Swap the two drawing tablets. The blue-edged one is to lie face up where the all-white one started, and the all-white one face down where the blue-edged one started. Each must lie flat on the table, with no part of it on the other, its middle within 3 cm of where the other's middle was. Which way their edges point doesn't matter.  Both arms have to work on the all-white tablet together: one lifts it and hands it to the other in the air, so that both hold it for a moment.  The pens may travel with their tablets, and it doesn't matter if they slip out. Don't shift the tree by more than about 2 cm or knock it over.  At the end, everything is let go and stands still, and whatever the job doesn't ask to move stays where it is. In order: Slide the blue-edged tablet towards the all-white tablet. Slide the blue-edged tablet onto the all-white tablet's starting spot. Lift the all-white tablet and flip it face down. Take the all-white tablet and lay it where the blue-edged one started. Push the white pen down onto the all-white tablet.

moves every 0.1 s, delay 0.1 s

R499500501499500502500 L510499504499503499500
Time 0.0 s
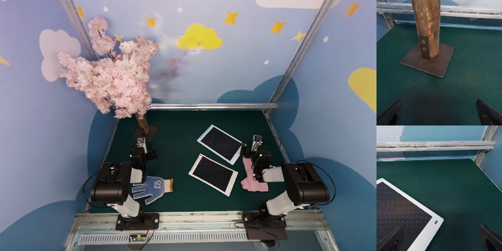C551 R598703379511535593599498489095 L440708378493541591600498509096

R498499501497501503500 L520498508498507498500
R496498502495501506500 L532496513498510497500
R495495504495502508500 L542493518498514496500
R494494504495502509500 L544494518497514496500
R493498503493502509500 L544498517495515496500
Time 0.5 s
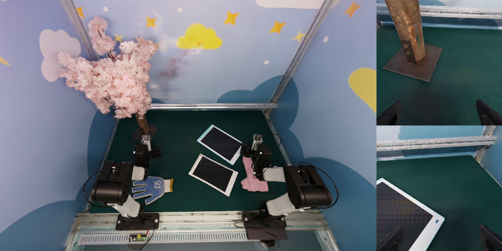C551 R598703380511539591599502488095 L449707382503542591600496499096

R492500501491502509500 L544500516494515496500
R492500502492502509500 L543501514493515496500
R492499501492502509500 L545501514493515496500
R492500501492502509500 L546501514493515496500
R492499501492502509500 L545501514493515497500
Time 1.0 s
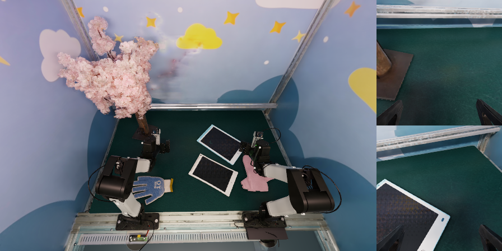C551 R596702381509549587598510484095 L467704389523547586597492479096

R491498501492502509500 L545501514493515497500
R491498501492503509500 L546501513493515497500
R491498501492503509500 L545502512493515497500
R491499501492503509500 L546503512492515498500
R492500501492503509500 L546504512492516499500
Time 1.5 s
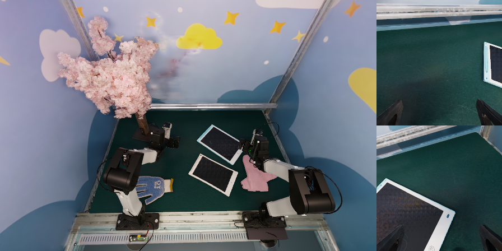C551 R594702382508557582596518479095 L483703396539551577592486463096

R491501500492503508500 L545504512493516499500
R491503500492503508500 L545506511493516500500
R490506500491503508500 L546508510492516500500
R491508500491503508500 L545507509493516500500
R491510501490503508500 L546508509493517500500
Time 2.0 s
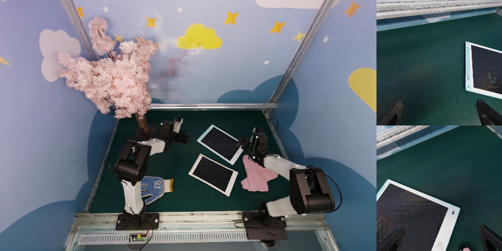C551 R592702382506563577594523474095 L498703403551555567585482450096

R491510501490504508500 L546510508493517501500
R491509501490504508500 L544511509493516501500
R491511500490504508500 L545513507492517502500
R491512500490504507500 L545514507492517502500
R491514500491504507500 L543515506492516502500
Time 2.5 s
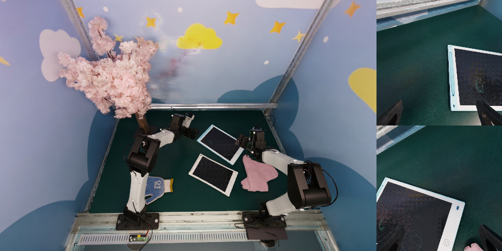C551 R590705384504571570590528466095 L517705410562559552573479435096

R491513500491504507500 L541516504492516502500
R492512499492504506500 L536517501492515503500
R492509500493504505500 L532516500493513503500
R493508500494503504500 L526515497493512502500
R494507500494502504500 L521514495494510502500
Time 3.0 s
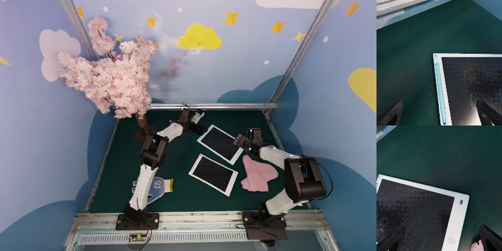C551 R588709384502577564587531460095 L529708415568562540564477427096

R495506500495502503500 L518513495494509502500
R495505500495502503500 L515511495495507502500
R496505500496502502500 L515510495496507501500
R495504500496501502500 L514510495496506501500
R495504500497501502500 L514510496496506501500
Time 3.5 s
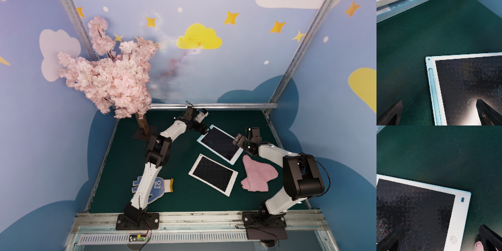C551 R588710384502579561584531457095 L535709417569564533559475423096

R495504500497501502500 L513510496496506501500
R495504500497501502500 L512510495496506501500
R496503501497500502500 L508510493497505500500
R496502501 L506509492497504500500
R496501501 L505509492497504500500
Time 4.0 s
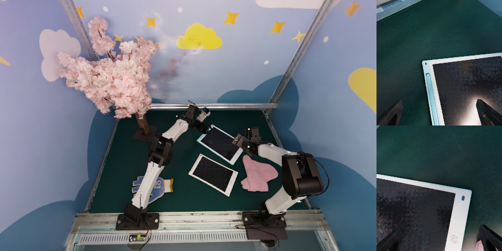C551 R587711384501580560584532455095 L537710418570565530557475422096

R497501500 L505509492497503500500
R498501500 L505508493498503500500
R498501500 L505507495
R498501499 L504506496
R498501499 L502505498
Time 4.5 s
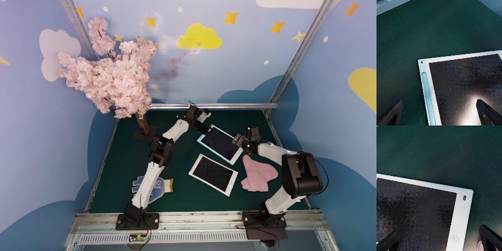C551 R587711384500581558583532455095 L538711416570565528555474421096

L500503500
hold
L499498501
L499498501
L499498501
L499498501
L499498501
L499498501
L499498501
L499498501
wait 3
R502513497 L503511497
R504526494500501499500 L506524494500501500500
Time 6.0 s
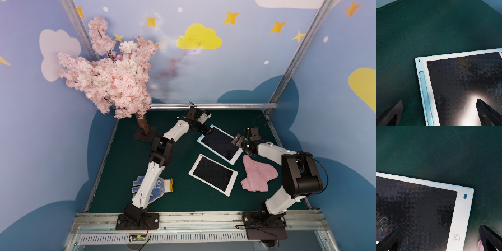C551 R586712384500581558583532455095 L539713415571566526555473421096

R503529494 L505526495
R503527494 L507516498
R502515499 L508510501503500498500
R501509501503501500500 L507511501
R501509500 L506512499
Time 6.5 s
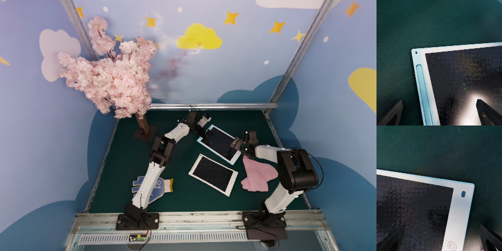C551 R586719383500582558583532455095 L539720414571566526554473421096

R500511498 L506511499
R497511500 L508512496
R495512500 L511512493
R485509504 L517509484
R477503508 L521505476
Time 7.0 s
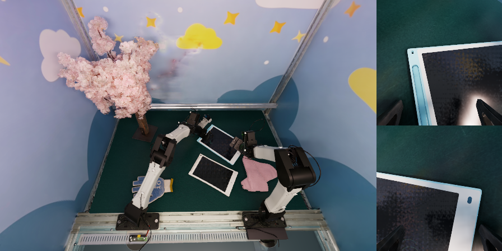C551 R585721385501580560583532456095 L541721413572564527553474420096

R477498510 L520503472498499502500
R478496509 L518502470496499502500
R479495505501495503500 L515501464494497501500
R479494502502489504500 L511501458493494500500
R475493496503482505500 L506501447492490499500
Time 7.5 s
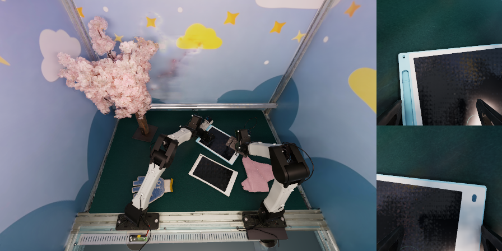C551 R582723387507583555584525452095 L541722410568564536560479423096

R471493491503477506500 L503500441493487498500
R471492491504479507500 L508500450493490498500
R466492488504479509500 L506500452494491497500
R461492485504479509500 L503500453495492496500
R459491485503480510500 L501500451495493496500
